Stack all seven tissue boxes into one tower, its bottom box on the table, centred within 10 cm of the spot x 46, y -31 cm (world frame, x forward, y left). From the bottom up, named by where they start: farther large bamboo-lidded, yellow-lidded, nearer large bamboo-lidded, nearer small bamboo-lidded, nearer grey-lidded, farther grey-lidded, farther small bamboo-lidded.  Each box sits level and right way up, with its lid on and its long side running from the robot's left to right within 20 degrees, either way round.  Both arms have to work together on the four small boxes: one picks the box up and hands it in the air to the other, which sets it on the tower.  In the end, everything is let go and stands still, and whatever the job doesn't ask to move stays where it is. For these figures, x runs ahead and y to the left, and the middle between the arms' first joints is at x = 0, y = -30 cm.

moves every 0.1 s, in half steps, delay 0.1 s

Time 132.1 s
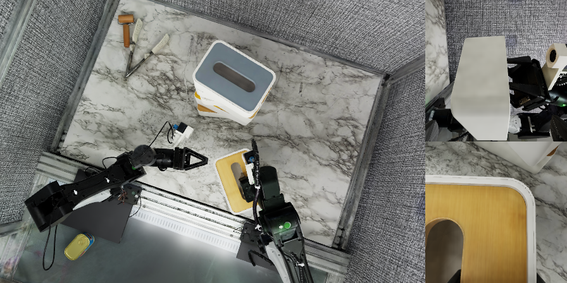C585 R534742249480586547592501538049 L501743257600502493503400502093

R501478504508502502490 L501490502
R501484504508502502490 L501490502
R500490502 L502492500
R500494500 L500496500
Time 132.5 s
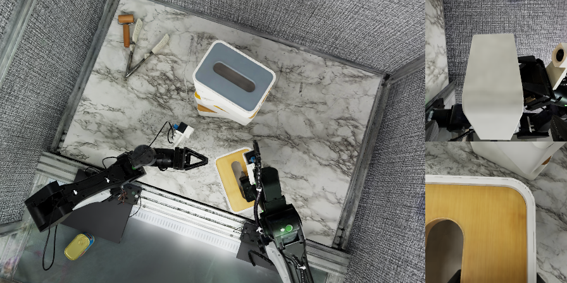C585 R534740250480584550593500537049 L501742257600502493502400502093

hold
R497502503
R497504503
R498504501
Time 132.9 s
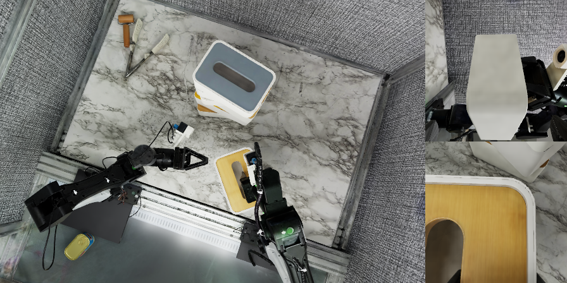C585 R534739250479583552593500537049 L501742257600502493502400502093

R500506502
R500506500
R500506498
R500506498
R500506498
R500506498 L514498501500506498500
R500506498 L525496500501510496500
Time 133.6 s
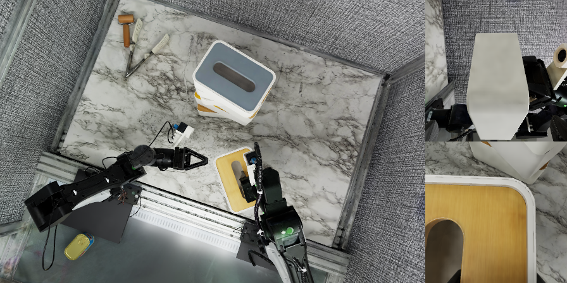C585 R534738250479583552593500537049 L501741257600501493502400502093

L531494502501512494500
L529496499501510494500
L524494496501506494500
L522492493501504496500
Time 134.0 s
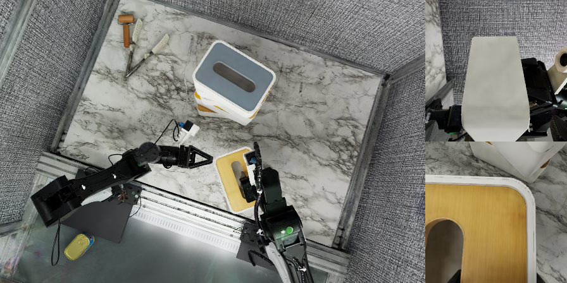C585 R534739250479583552593500537049 L505742258599500489501400502093

L522494495
L522498502
L522504503
L517506506
